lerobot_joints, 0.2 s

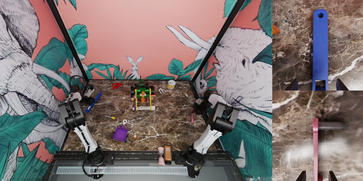R joints -26 111 79 -59 -7 -6, 327 -442 44, 4 11 -99, -35 -93 -12, 30. L joints 27 117 83 -34 22 44, 445 458 49, 48 -18 -86, -36 -93 -1, 52. Camera -118 71 880, 63 -2 -77, 0 -100 2
{"right_j1.pos": -25.9, "right_j2.pos": 110.7, "right_j3.pos": 79.4, "right_j4.pos": -58.8, "right_j5.pos": -6.7, "right_j6.pos": -6.0, "right_grip.pos": 33, "left_j1.pos": 27.0, "left_j2.pos": 117.1, "left_j3.pos": 83.5, "left_j4.pos": -33.7, "left_j5.pos": 21.9, "left_j6.pos": 44.0, "left_grip.pos": 57}

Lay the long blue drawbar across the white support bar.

{"right_j1.pos": -25.8, "right_j2.pos": 111.5, "right_j3.pos": 77.0, "right_j4.pos": -55.5, "right_j5.pos": -8.1, "right_j6.pos": -5.7, "right_grip.pos": 32, "left_j1.pos": 26.1, "left_j2.pos": 119.8, "left_j3.pos": 82.3, "left_j4.pos": -30.9, "left_j5.pos": 21.6, "left_j6.pos": 43.7, "left_grip.pos": 57}
